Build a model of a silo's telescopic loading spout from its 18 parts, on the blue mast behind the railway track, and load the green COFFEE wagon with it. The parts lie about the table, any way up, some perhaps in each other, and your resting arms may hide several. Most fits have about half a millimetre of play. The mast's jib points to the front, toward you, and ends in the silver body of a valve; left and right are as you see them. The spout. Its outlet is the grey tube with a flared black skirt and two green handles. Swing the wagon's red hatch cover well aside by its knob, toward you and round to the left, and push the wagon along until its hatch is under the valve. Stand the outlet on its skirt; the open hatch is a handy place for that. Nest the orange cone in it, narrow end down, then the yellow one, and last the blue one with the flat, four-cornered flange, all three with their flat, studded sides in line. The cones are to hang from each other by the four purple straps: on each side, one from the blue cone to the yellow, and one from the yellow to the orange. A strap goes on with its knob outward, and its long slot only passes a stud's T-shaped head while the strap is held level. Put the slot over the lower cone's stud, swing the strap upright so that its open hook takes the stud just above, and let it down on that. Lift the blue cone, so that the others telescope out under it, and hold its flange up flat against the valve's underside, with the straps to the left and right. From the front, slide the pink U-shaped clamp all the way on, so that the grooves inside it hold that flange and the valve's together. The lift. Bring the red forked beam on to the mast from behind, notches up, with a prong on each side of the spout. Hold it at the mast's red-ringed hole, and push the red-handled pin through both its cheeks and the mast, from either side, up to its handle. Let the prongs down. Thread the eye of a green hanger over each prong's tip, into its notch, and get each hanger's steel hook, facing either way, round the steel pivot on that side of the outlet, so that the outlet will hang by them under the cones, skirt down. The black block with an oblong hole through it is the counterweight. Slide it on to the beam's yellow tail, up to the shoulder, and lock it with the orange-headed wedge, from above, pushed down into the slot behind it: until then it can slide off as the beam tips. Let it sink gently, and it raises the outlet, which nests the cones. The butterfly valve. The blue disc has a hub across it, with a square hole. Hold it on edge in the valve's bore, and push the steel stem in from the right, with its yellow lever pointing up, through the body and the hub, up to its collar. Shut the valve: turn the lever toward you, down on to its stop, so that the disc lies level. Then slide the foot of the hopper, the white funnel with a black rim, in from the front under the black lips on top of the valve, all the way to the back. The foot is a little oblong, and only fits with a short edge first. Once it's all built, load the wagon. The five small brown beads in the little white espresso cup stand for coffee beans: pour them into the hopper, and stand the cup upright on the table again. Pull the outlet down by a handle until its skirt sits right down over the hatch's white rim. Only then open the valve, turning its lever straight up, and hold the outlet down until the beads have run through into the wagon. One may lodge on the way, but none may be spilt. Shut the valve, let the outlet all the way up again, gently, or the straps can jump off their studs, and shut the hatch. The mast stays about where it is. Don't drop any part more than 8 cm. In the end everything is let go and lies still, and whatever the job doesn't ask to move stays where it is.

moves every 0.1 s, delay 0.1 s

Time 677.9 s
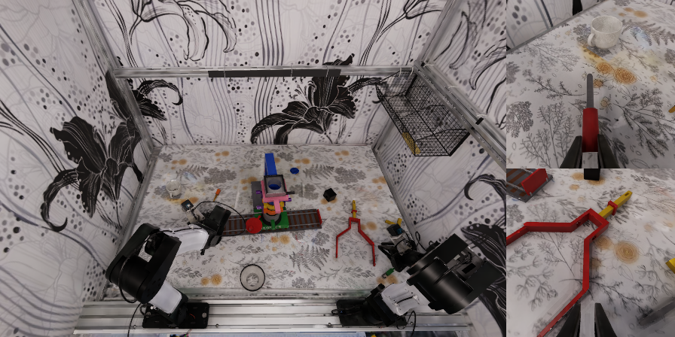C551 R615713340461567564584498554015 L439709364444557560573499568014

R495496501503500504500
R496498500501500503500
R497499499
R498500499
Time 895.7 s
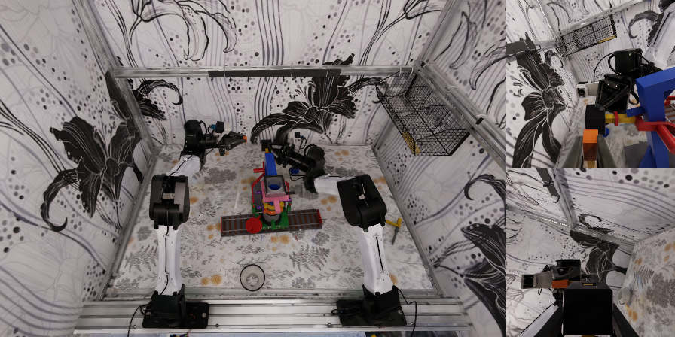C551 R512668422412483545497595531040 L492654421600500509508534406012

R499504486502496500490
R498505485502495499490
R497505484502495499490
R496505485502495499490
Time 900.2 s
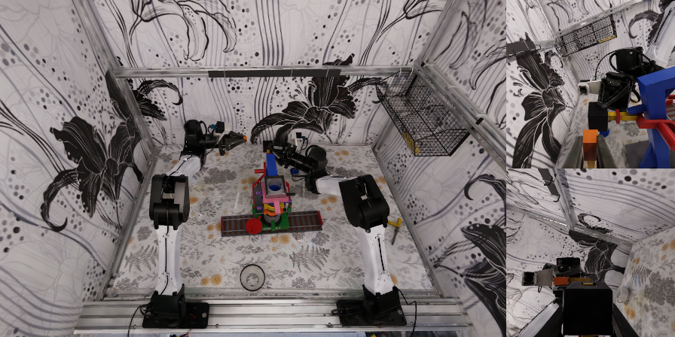C551 R513668421412484545499595532040 L492654421600500509508534406012

R497500492502496501490
R497500492502496501490
R497500493502496501490
R497500493502496501490
R498500493502496501490
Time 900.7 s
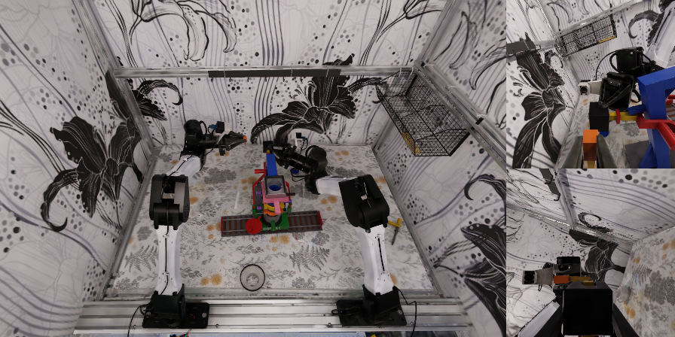C551 R513668420412484544499595532040 L492654421600500509508534406012

R498500494502497501490
R498499495502497501490
R498499497502498501490
R498498498
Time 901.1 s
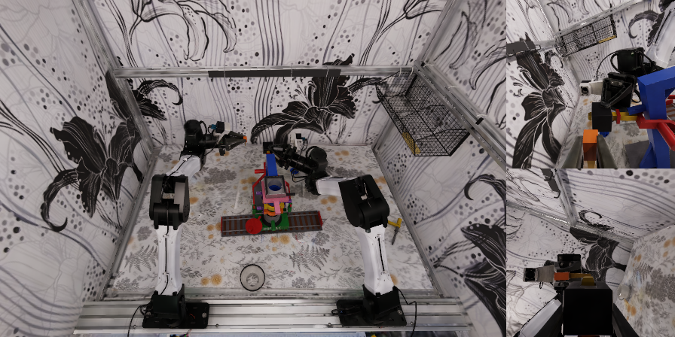C551 R513668419411484543498595532040 L492654421600500509508534406012

R498498498
R498498498
R498498498
R498498498
R498498499
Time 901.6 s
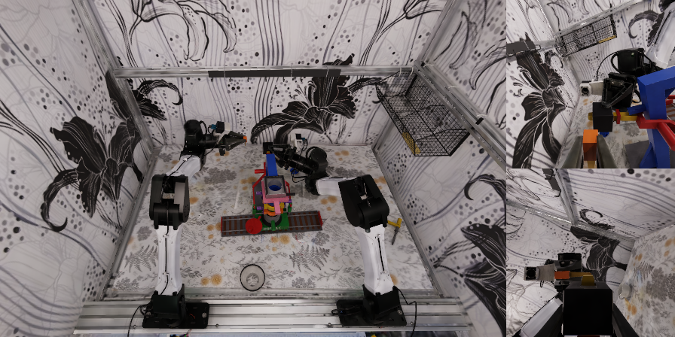C551 R513668419411483542497595532040 L492654421600500509508534406012

R499498500
R499498500
R499498500
R499498500
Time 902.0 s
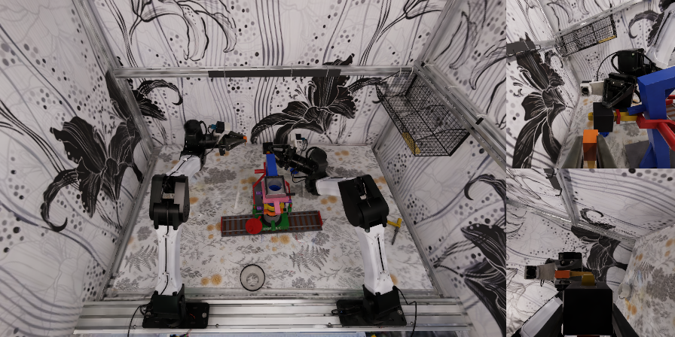C551 R513668419411483541497594533040 L492654421600500509508534406012

R499498500
R499499499501499500490
R499499499
R499499498502500500490
R499499498501501500490
R499499498
R499500497
R499500496499501500490
R499500496500500500490
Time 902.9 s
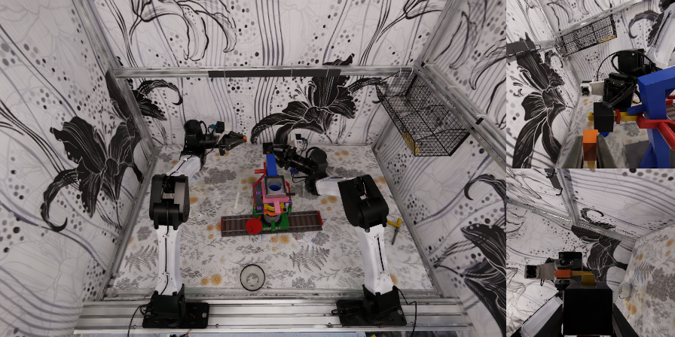C551 R513668419411482541496594533040 L492654421600500509508534406012

R499500496
R499500496
R499500495501501500490
R499501495
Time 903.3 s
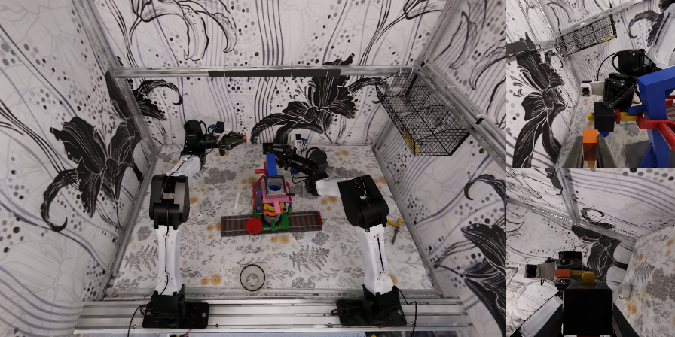C551 R513668418411482541496594533040 L492654421600500509508534406012

R499500495500502500490
R500500497
R500500497499501499490
hold
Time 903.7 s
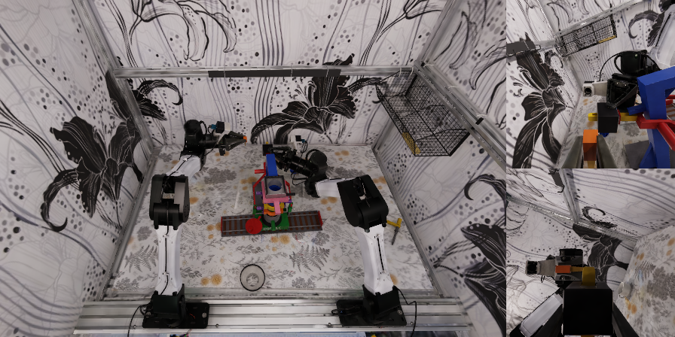C551 R513669417411481541496594535040 L492654421600500509508534406012

hold
hold
hold
hold
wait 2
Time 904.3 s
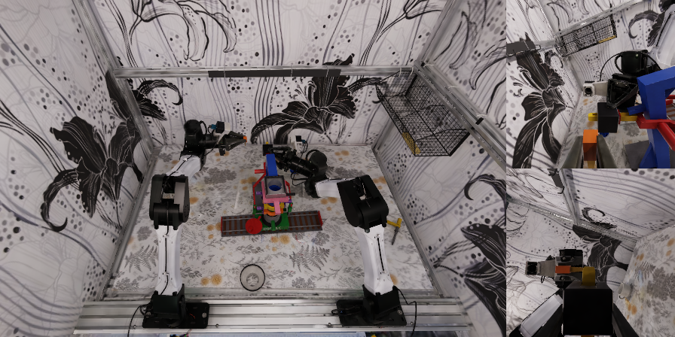C551 R513669417411481542496594534040 L492654421600500509508534406012

hold
hold
hold
hold
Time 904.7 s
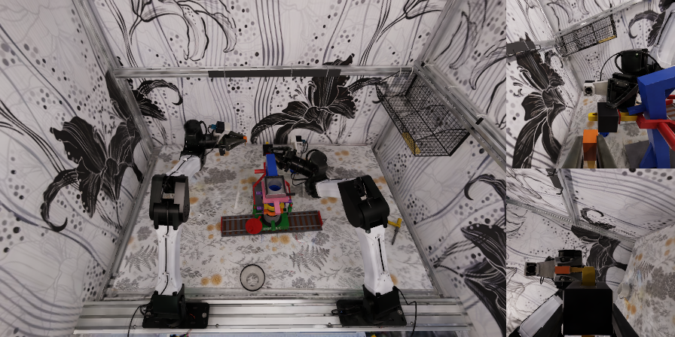C551 R513669417411482542497594534040 L492654421600500509508534406012

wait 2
L506496498
L511493497
L515489496
L519485495500501500490
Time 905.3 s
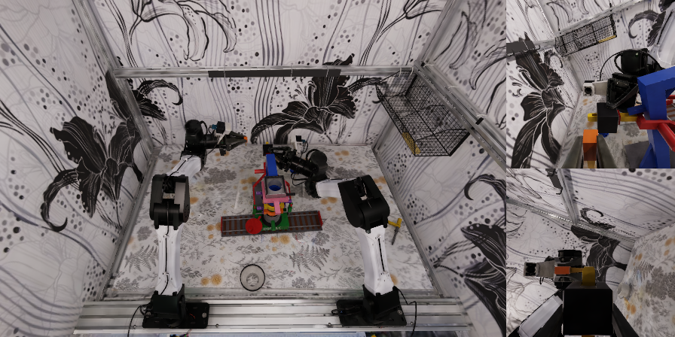C551 R513669417411482542497594533040 L493654420600500509508533406012

L519480495
L517475495
L516472496
L516471495503499500490
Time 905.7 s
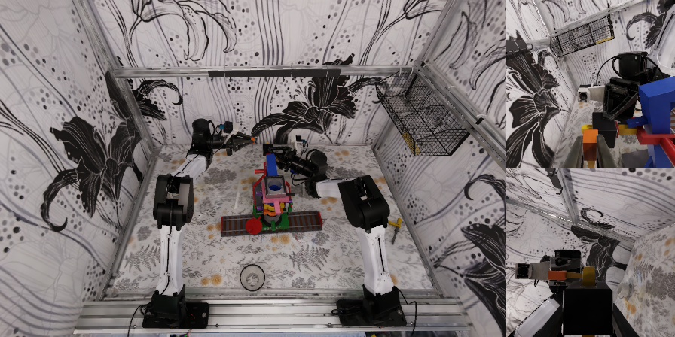C551 R513669417411482542497594533040 L500654419600501507506531405012

L517469494503499499490
L517468494504499499490
L518470495504499499490
L518473497504499499490
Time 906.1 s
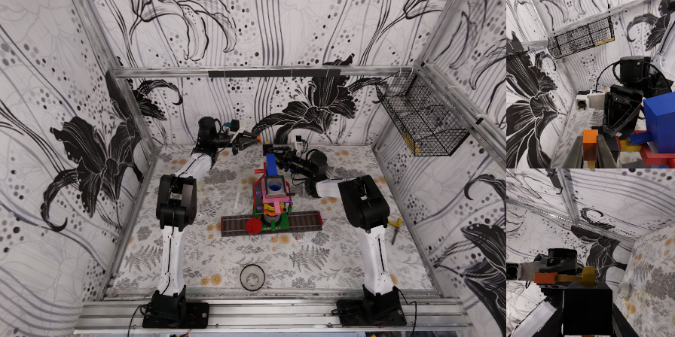C551 R513669417411482542497594533040 L505652419600501506506530405012

L518476498504498499490
L518481499503498500490
L512485499
L508489501
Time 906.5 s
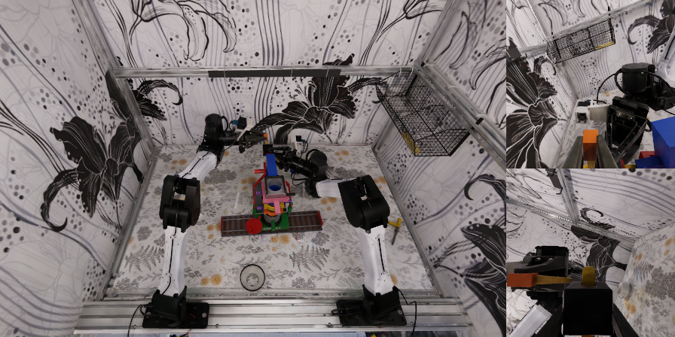C551 R513669417411482542497594533040 L512648418600501506506531405012

L505493502
L504496503
L502499504
L500500504
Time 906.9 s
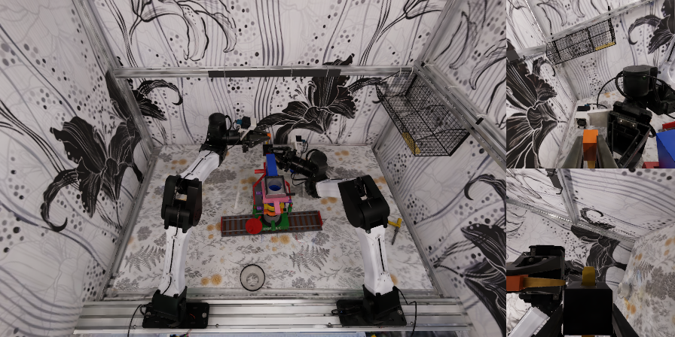C551 R513669417411482542497594533040 L514648418600501506506532405012

L500503504
L500505505
L501506505
L501506505
L501505505
L500504504
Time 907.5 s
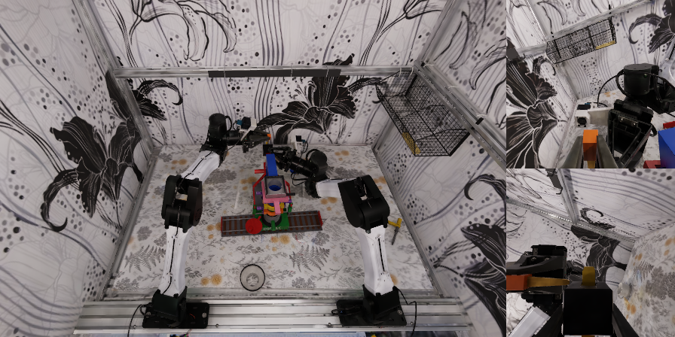C551 R513669417411482542497594533040 L514649418600501507506532405012

L500503504
L500502504
L501503503
L501502503
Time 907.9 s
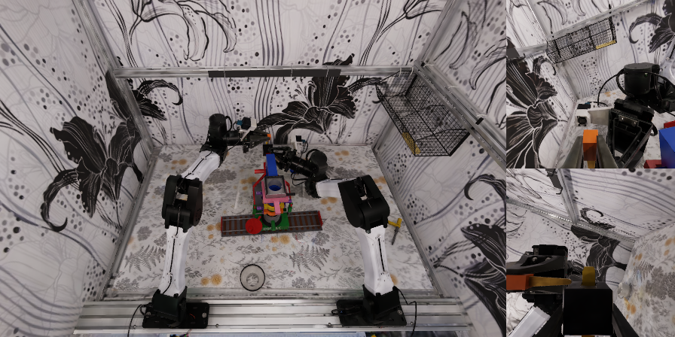C551 R513669417411482542497594533040 L514649419600501507506532405012

L501502503
L500501503
L500501502
hold
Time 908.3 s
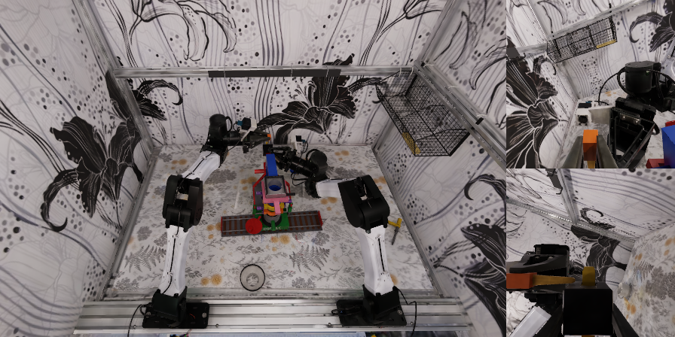C551 R513669417411482542497594533040 L514650419600501507506532406012

hold
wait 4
L499502499
L497505499500498500490
L498505499
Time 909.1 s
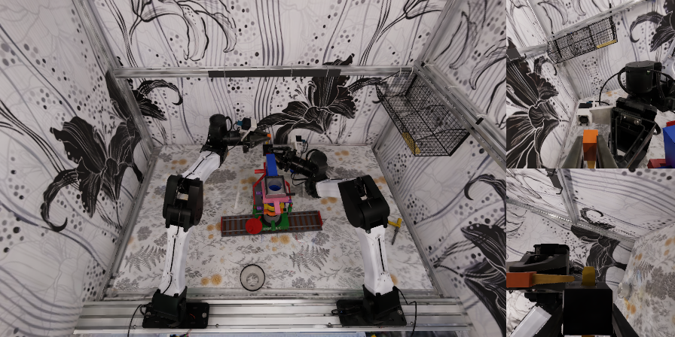C551 R513669417411482542497594533040 L514649419600500507507534406012

L499506499
L500503499
L501501498
L500502498
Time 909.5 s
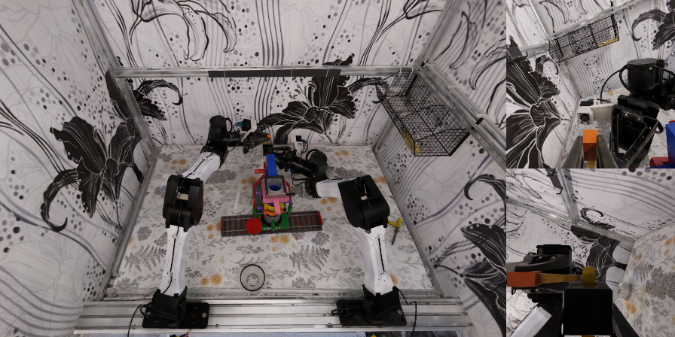C551 R513669417411482542497594533040 L514651420600500509508534406012

L499503498
L497503498
L497504498
L498504498
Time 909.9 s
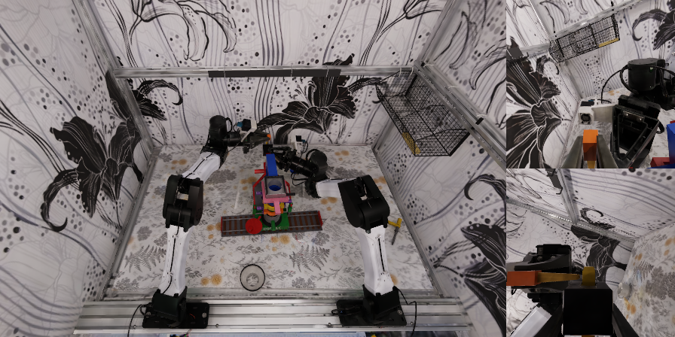C551 R513669417411482542497594533040 L514651420600500509508534406012

L500505498
L500505498
L501506498
L500506498
L499506499
L497507499
L497507499
L498507499
L499506499
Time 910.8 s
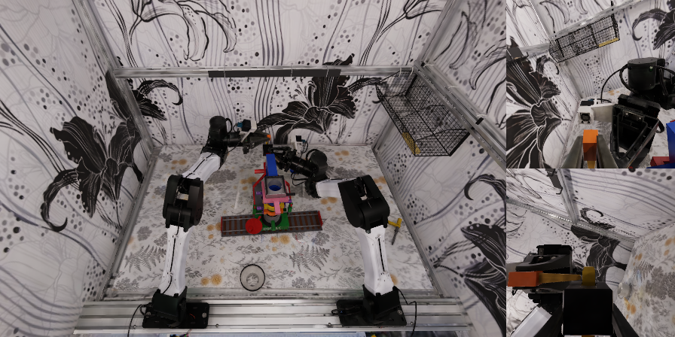C551 R513669417411482542497594533040 L514651420600500509508535407012

L501506499
L501507500
L500507500
L498507500
L499507500
L499507500
L499508500
L499507500
L500507500
L500506500
L499505500
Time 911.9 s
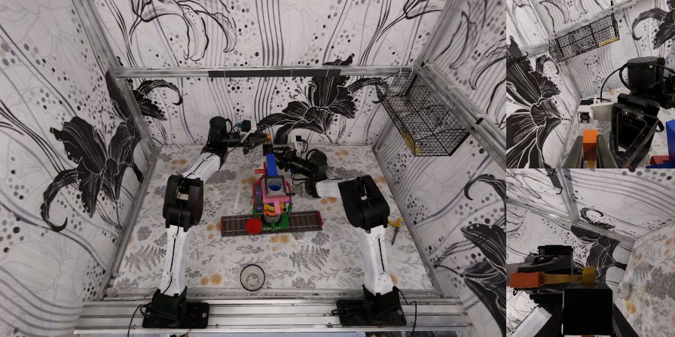C551 R513669417411482542497594533040 L514651420600500509508535407012

L499505500
L500505500
L500504500
L500504500
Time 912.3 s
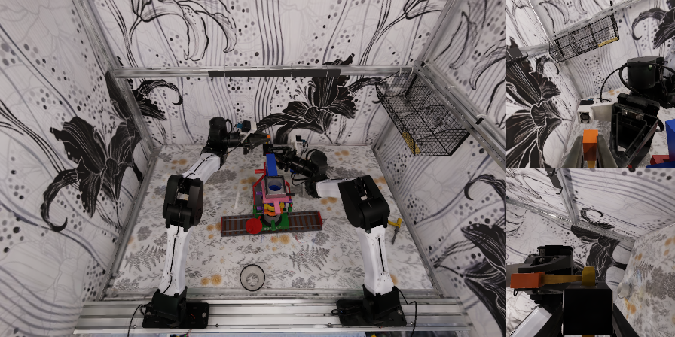C551 R513669417411482542497594533040 L514652420600500509508535407012

L500504500
L500504500
L500504500
L500503500
L500497499
L500496499
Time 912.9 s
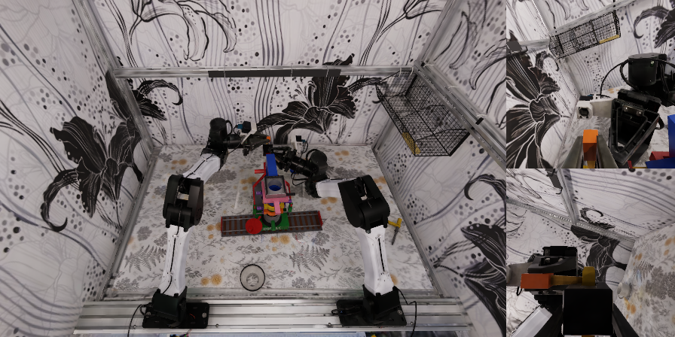C551 R513669417411482542497594533040 L514654420599501510509533406012

L500496499
L500498499
L500499500
L500501500
L500502501
L500504501
L500504501
L500504501
